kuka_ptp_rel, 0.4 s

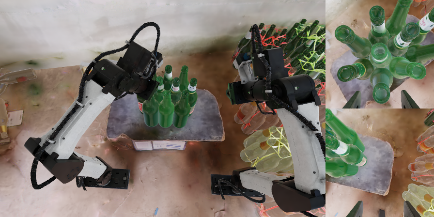R joints 16 74 96 -80 0 0, 268 -204 308, 51 15 -85, 28 -96 0, 52. L joints -34 83 98 -73 -1 -1, 282 95 290, 46 -28 -85, -54 -84 -1, 52. Camera -99 26 871, 45 2 -89, 6 -100 0

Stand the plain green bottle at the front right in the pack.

R: GRIP(52.2)
L: PTP_REL {A1 11.92, A2 -6.12, A3 -1.70, A4 -4.45, A5 0.10, A6 0.11}
L: GRIP(52.4)
